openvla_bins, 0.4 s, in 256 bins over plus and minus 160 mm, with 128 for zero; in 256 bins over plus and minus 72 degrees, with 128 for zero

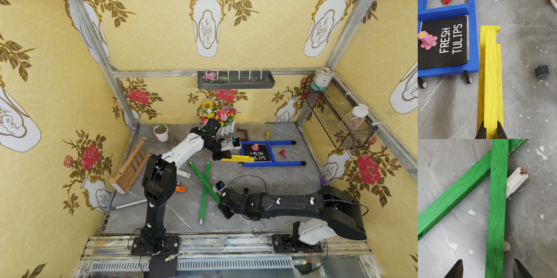R 68 305 817, -40 24 89, 77 -44 47, 46. L 102 86 868, 68 46 57, -5 80 -59, 10. Camera 889, -1 -65 -76

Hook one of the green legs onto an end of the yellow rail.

129 130 129 128 129 127 124 128 128 128 128 128 128 0
